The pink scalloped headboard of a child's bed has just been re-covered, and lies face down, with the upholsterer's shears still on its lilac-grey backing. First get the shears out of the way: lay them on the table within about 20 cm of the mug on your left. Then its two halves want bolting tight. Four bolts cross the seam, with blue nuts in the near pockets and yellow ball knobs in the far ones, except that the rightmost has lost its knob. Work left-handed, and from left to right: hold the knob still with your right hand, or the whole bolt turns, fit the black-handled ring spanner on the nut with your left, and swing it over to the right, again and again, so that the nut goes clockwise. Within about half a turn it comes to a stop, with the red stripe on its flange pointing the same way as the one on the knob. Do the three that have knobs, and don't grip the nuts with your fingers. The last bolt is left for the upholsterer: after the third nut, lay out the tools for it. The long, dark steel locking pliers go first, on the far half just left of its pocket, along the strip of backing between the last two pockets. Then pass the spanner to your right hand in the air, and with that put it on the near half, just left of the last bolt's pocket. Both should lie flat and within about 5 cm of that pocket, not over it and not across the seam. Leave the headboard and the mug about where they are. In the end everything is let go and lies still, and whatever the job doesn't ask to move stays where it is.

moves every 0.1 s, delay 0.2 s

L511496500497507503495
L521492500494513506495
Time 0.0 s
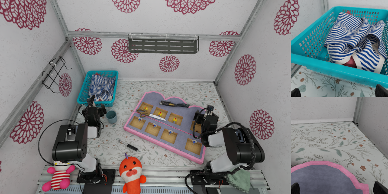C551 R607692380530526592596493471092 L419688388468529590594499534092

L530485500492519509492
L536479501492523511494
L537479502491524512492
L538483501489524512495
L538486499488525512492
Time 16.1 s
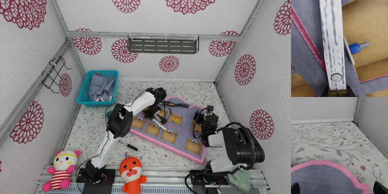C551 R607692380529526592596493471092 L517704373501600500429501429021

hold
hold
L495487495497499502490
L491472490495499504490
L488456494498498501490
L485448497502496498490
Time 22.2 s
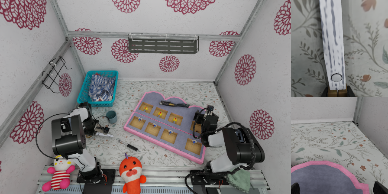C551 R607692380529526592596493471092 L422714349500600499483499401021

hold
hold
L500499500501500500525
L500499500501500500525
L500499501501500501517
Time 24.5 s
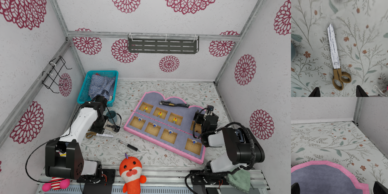C551 R607692380529526592596493471092 L443690342487599506476503403045

L531500484502499511500
L532500484502499510500
L518500490502497508500
L518500491502496509500
L522499492502496511500
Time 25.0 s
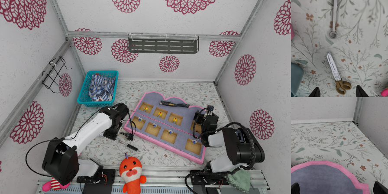C551 R607692380529526592596493471092 L460690335481598510466503406045

L532499490503499512500
L535498491503501511500
L530498493503502509500
L525498495503502509500
L519498497503502508500
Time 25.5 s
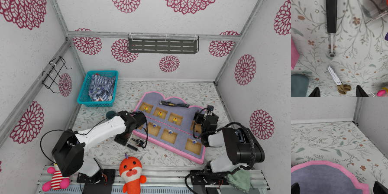C551 R607692380529526592596493471092 L474691329473595513461501408045

L513498498502501507500
L510498499502501507500
L508498500502501507500
L507498501502501507500
L506498501502501506500
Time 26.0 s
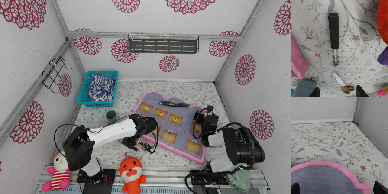C551 R607692380529526592596493471092 L482691327470594515457501410045

L505498501502500506500
L505498501502501506500
L505499501502501506500
L503499501502501506500
L500498502502500506500
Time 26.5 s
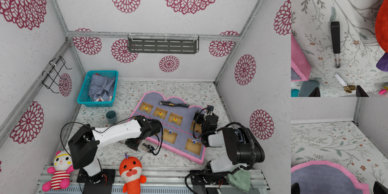C551 R607692380529526592596493471092 L485691326469594516455501411045

L498498503502499506500
L497498504502499505500
L497498504502499505500
L497498504502500505500
L497499503501500504500
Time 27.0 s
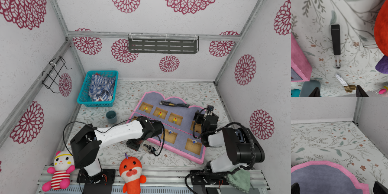C551 R607692380529526592596493471092 L486691326468593517455501411045

L497499501501500503500
L498499500
hold
hold
hold
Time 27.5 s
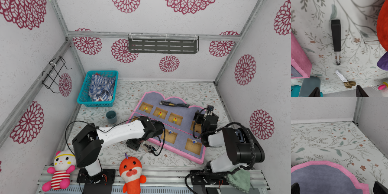C551 R607692380529526592596493471092 L486691326464592518455500411045

hold
L504514502501496497500
L508526504502492495500
L506538504501490496500
L503543501500490497500
L502532501500492497500
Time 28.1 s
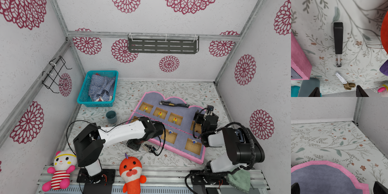C551 R607692380529526592596493471092 L486694327464591518458501409045

L502527501500494497500
L502525501499495497500
L499522499499496498500
L498522498498497498500
L500519499499498497500
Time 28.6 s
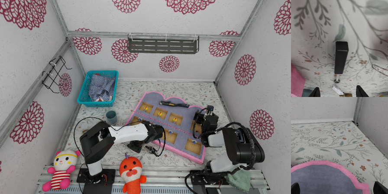C551 R607692380529526592596493471092 L486706327461591516464501407045

L500519499499498498500
L500515499499498498500
L500514499498498498500
L499513498498498498500
L498515498
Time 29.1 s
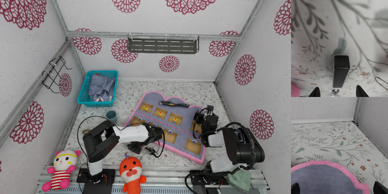C551 R607692380529526592596493471092 L486710327462591516465501406045

L497516497
L498514497
L499510498
L499508498
L499507498
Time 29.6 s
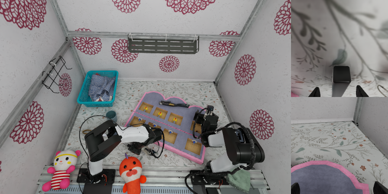C551 R607692380529526592596493471092 L485713327461591515465501406045

L498506498
L498506497
L498505498
L500503498
L500502499
